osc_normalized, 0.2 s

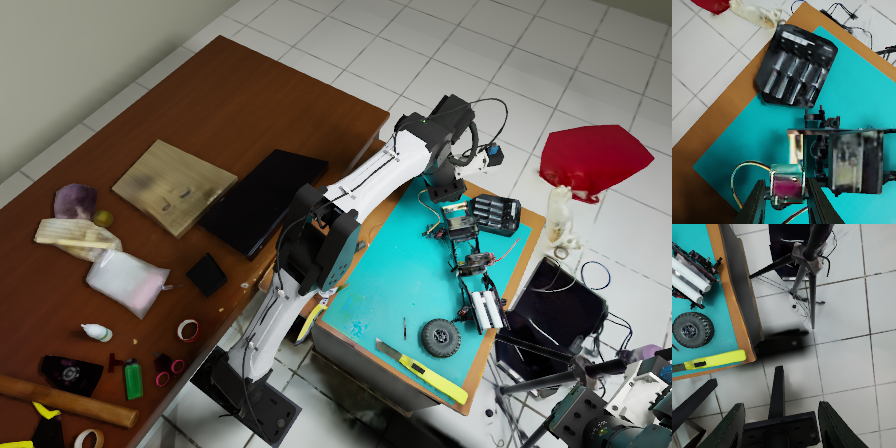R 221 -251 225, 28 -5 -96, -20 -98 0, 54. L 549 46 119, 36 -39 -85, -75 -66 -1, 30. Camera 45 13 784, 40 26 -88, 54 -84 0

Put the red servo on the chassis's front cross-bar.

[0.000, 0.000, 0.000, 0.000, 0.000, 0.000, -0.17, 0.003, -0.008, -0.035, 0.010, 0.016, -0.004, 0.46]
